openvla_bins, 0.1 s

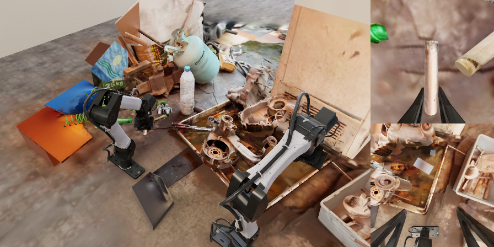R 401 115 863, 30 40 87, 79 41 -46, 92. L -221 36 1366, -5 50 86, 100 -1 7, 24. Camera 969, 0 -74 -67

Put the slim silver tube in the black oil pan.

128 128 128 128 128 128 255 129 113 116 130 131 130 0
